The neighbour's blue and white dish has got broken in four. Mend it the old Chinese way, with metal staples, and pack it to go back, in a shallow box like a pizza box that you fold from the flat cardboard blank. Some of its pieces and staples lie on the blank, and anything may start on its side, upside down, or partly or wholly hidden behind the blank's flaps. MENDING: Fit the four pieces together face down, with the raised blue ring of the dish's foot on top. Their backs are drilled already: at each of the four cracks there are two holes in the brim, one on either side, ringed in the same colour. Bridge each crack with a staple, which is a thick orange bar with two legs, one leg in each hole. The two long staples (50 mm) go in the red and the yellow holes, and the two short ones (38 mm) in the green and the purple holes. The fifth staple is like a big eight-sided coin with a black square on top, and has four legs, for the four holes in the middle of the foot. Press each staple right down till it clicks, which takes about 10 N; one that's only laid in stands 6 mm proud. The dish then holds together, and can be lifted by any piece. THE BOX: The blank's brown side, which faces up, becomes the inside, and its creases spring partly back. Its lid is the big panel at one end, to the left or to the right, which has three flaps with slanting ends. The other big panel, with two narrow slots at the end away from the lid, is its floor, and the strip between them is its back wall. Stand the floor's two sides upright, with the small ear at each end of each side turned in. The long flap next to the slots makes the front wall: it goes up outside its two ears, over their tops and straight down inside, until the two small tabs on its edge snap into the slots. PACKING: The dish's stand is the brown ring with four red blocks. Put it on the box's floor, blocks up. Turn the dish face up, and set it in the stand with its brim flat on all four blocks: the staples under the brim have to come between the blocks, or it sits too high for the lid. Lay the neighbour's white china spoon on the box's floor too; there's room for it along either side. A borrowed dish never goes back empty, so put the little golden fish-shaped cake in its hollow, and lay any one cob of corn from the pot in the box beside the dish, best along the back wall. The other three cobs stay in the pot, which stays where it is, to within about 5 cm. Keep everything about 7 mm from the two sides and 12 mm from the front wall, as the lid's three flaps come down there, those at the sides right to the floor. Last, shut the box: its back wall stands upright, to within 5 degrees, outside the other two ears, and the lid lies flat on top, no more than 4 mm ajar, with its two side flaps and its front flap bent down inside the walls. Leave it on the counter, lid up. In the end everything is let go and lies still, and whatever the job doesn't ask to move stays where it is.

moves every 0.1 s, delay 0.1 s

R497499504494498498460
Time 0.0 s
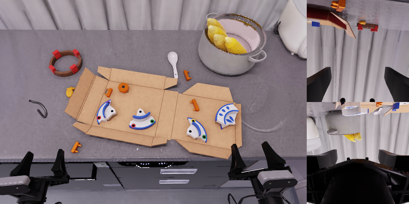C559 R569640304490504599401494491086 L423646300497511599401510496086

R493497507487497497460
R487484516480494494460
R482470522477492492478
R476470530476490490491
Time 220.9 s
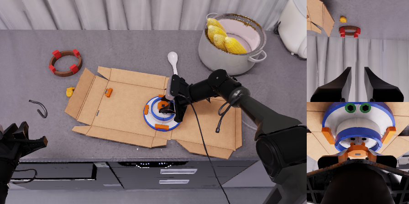C559 R508660347430571510486500401040 L412625311483540590402500481020

R501500500500501501490
R501501500
R502502499501502501490
R502502500
R501503501
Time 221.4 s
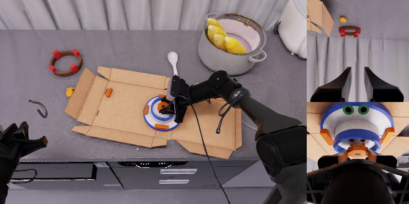C559 R509661346430570509486499401040 L412625311483540590402500481020

R501502503
R501503502
R501504502
R501504501
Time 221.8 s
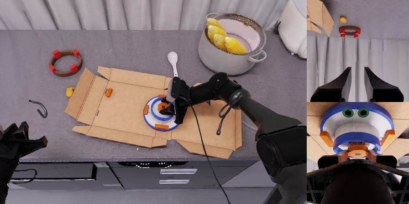C559 R509662346429570510485500401040 L412625311483540590402500481020

R501504501
R501504501
R500503501
R500503500
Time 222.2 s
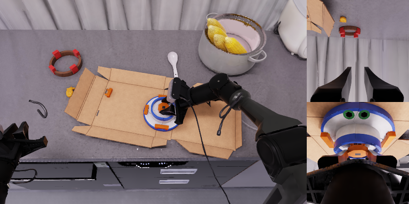C559 R509662347429570511485501401040 L412625311483540590402500481020

R500503500
R500503500
R500502500
R501502500
R500502500
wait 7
R503506499499500498490
R505510498499500497490
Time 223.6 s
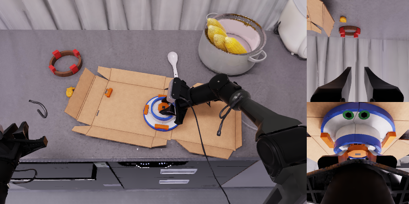C559 R509663347429570512484501401040 L412625311483540590402500481020

R506515497499499496490
R507521496498499495490
R507526494497498494490
R508530492496497493490
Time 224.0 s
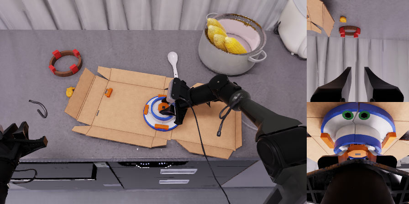C559 R509663347430570512484502401040 L412625311483540590402500481020

R509534491495497492490
R511535491495497491490
R511535491495497492490
R512538489494497491490
R513541488493497490490
R513543488493496490490
R514544487493496490490
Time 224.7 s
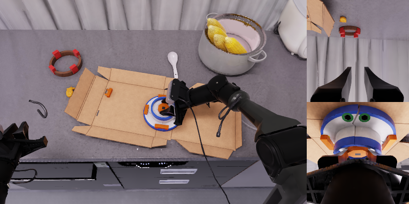C559 R509664347431571513484502401040 L412625311483540590402500481020

R515547487492496489490
R515549486492496488490
R516551486492496488490
R516550485492496489490
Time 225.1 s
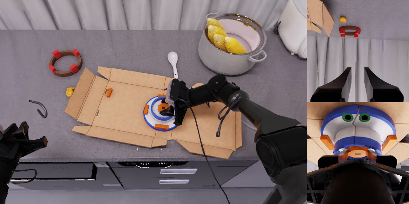C559 R509664347431571513484502401040 L412625311483540590402500481020

R516550486492496489490
R516550486492496489490
R516550486492496489490
R516549486492496489490
R516549486492496489490
R516549486492496489490
R516549486492496489490
R516550486492496489490
R516549486492496489490
R514540488493497491490
R512530491494498494490
R508520493496498497490
R504510495497499499490
R501502498498499502490
R498495500499500504490
R499497500499500503490
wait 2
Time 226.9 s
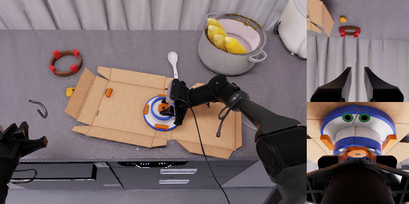C559 R509664347430571513484502401040 L412625311483540590402500481020

hold
hold
hold
hold
hold
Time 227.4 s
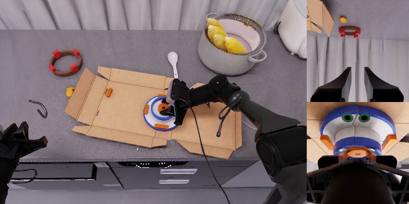C559 R509664347430570512484501401040 L412625311483540590402500481020

hold
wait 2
R499499500500500500514
R499499500500500500511
R499499500500500500509
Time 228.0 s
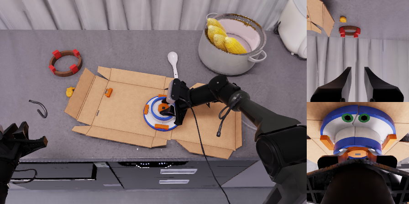C559 R509664347429570512484501401045 L412625311483540590402500481020

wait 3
R500497499
R501496499
R502482503502500501500
R503468506503500501500
R487451526510501505500
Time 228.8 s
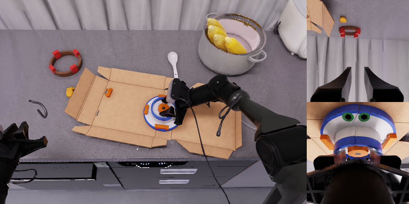C559 R509662347429570512484501401049 L412625311483540590402500481020

R471439543516502508500
R454445549516503511500
R442456546513504513500
R436475539507506513500
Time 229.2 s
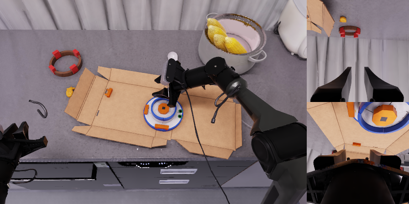C559 R500647359424562520484513402049 L412625311483540590402500481020

R435487534504507513500
R440500527500507512500
R444508521498507511500
R453512515497507509500
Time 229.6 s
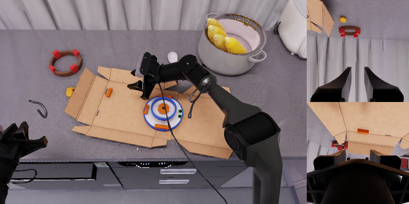C559 R476652368418553522481510402049 L412625311483540590402500481020

R459511511497507507500
R468507508497506506500
R473503507498506506500
R480497506499505505500
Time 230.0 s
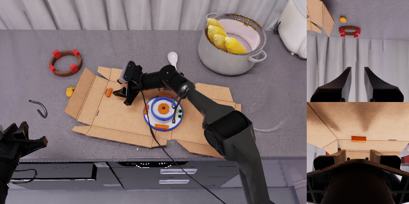C559 R465663368417553520478502402049 L412625311483540590402500481020

R485493506501505504500
R491487506502505503500
R494483506503504503500
R497478506503504503500
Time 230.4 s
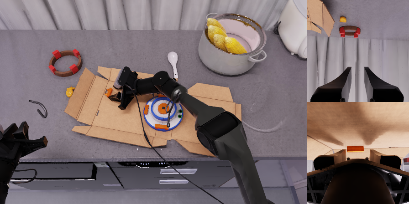C559 R461670367418553519476498403049 L412625311483540590402500481020

R498475507504503504500
R498474507505503504500
R498474507505503503500
R499474507505503503500
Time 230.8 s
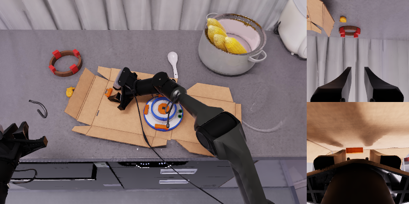C559 R461670367417553519475496403049 L412625311483540590402500481020

R499474507505503503500
R499476506505502503500
R499480504504501502500
R499488502
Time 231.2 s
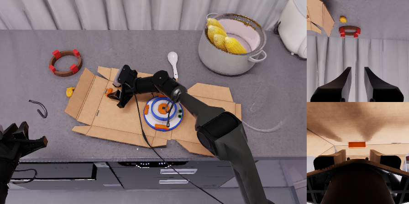C559 R460665369417551523473499404049 L412625311483540590402500481020

R499495501
R500500500
hold
R501502500
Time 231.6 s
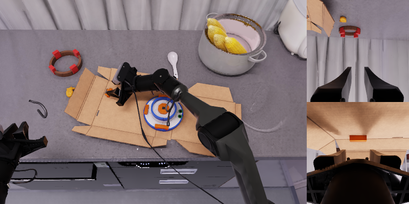C559 R460663369417550523473500404049 L412625311483540590402500481020

R500502500
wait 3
R497502501501500501513
R494502503502500501513
R492507504502500501507
R491511504
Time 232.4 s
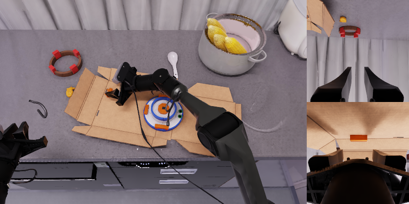C559 R459663370416549524473502404062 L412625311483540590402500481020

R492513503
R494511502
R496510501
R498509500499500500500
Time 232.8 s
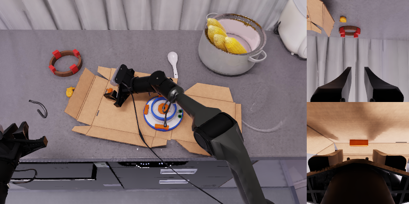C559 R457667370416549524473502404062 L412625311483540590402500481020

R499509499498500500500
R499510499
R499508499
R499505499
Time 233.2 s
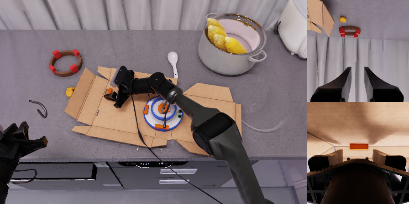C559 R457669370417550524473501404062 L412625311483540590402500481020

R499504500
R500504499
R500503499
R500503499
R500503499
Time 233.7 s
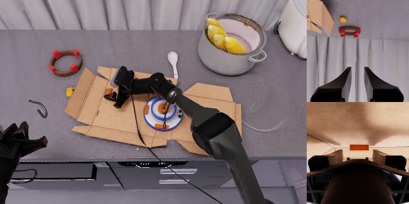C559 R457669370416549524473501404062 L412625311483540590402500481020

R500503499
R500503499
R500503499
R501502500
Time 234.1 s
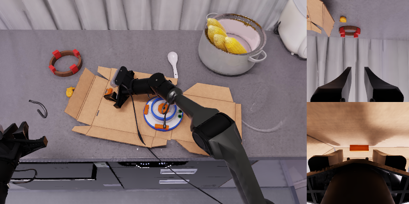C559 R457670370416549524473501404062 L412625311483540590402500481020

hold
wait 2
R499502499
R499503499
R500503499
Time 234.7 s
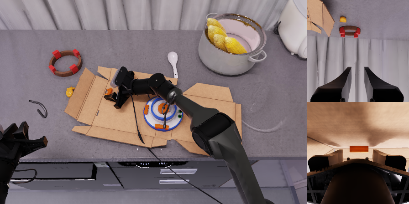C559 R457670370416549524473500404062 L412625311483540590402500481020

hold
hold
hold
hold
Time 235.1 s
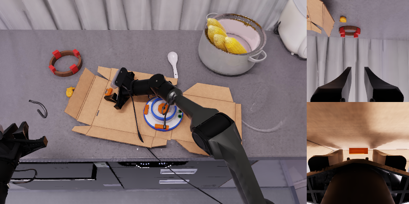C559 R457671370417550524473500404062 L412625311483540590402500481020

R500499501500501500460
R499500500500500500460
R499500500500500500460
R500499500500500500464
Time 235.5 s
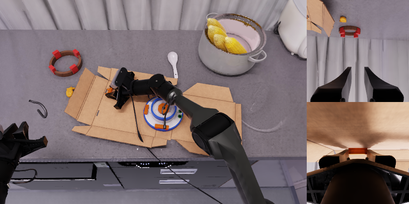C559 R457671370417550524472500404037 L412625311483540590402500481020

R500499500500500500464
R500499500500500500464
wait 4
R500492500
R500485500
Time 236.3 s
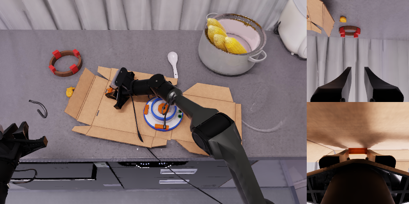C559 R457671370417550524472500404037 L412625311483540590402500481020

R509474500491505501490
R518463501482510504490
R530461499469518506490
R543465501460524507490
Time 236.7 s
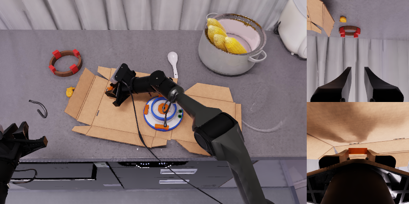C559 R459665369418552523466488407037 L412625311483540590402500481020

R552476501454529506490
R555484499451531505490
R554489496451532504490
R554492493452533504490
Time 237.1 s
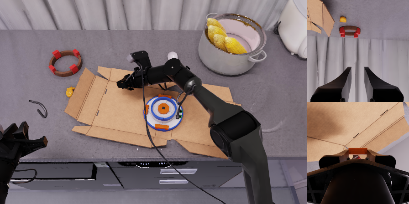C559 R476655368422559521441441445037 L412625311483540590402500481020

R553495491454535503490
R553497490455536502490
R553500488456537501490
R553502486456538501490
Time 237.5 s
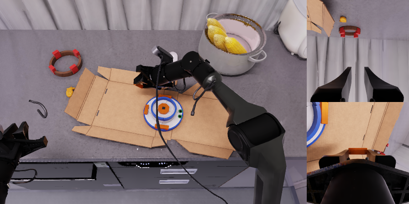C559 R492651364428568518432427506037 L412625311483540590402500481020

R553506484457540500490
R552508482458541500490
R551511480459542499490
R551513479459542498490
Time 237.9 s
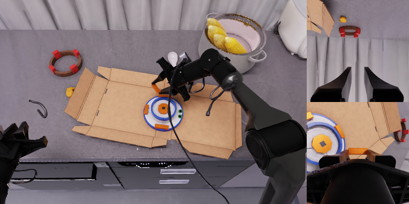C559 R506649358435575516445440558037 L412625311483540590402500481020

R550515477461542498490
R548517476462542497490
R542519477466538496490
R537520479470533496490
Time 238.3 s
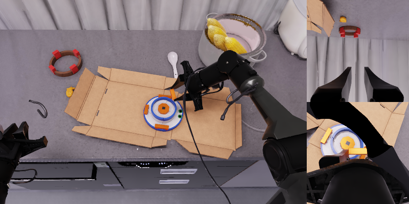C559 R521649350443581512481472594037 L412625311483540590402500481020

R530520483476525496490
R524521486481519496490
R517520491487512496490
R512519494491507497490
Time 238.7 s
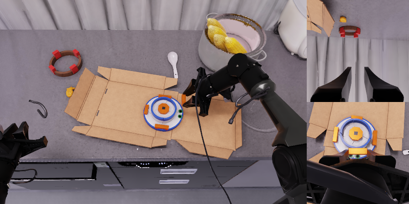C559 R528650345448585510508493599037 L412625311483540590402500481020

R508519497493503497490
R506519498494501498490
R504525499495501498490
R502532500495500497490
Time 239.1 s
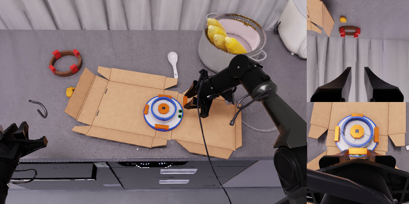C559 R529650343449585509511496599037 L412625311483540590402500481020

R501537501495500497490
R499538503496500498490
R497540503496500498490
R495541502496500498490
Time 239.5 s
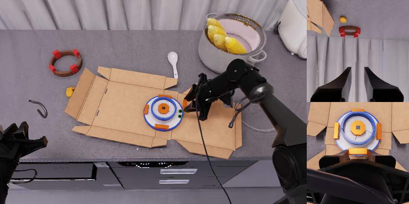C559 R529656343450586509512497599037 L412625311483540590402500481020

R495538501497500498490
R496535501497500498490
R500528501496500498490
R503523501496500498490
